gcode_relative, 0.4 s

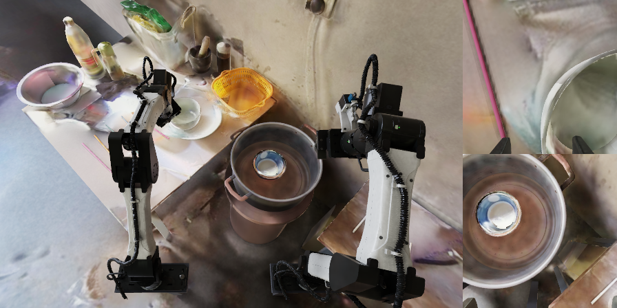R 277 -269 313, 47 2 -88, 4 -100 -1, 94. L 549 242 87, 40 11 -91, 64 -75 18, 43. Camera -90 10 877, 52 -1 -86, 0 -100 2

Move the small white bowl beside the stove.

T2 G91 G1 X1.5 Y-1.9 Z-10.8 A0.0 B-0.1 C0.0 S42.6
